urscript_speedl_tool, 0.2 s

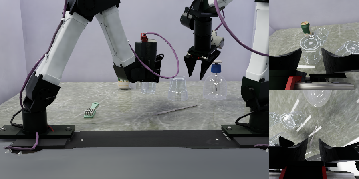R 226 178 989, 11 93 35, 74 16 -65, 41. L 24 196 1081, -8 3 100, 99 12 7, 74. Camera 303, 0 23 97, 100 0 0

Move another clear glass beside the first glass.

speedl(in_tool([0.046, 0.013, -0.024, 0.12, -0.03, -0.17]), a=5) # right
rq_move(130) # right
speedl(in_tool([-0.047, 0.051, 0.002, -0.08, -0.01, -0.02]), a=5) # left
rq_move(96) # left
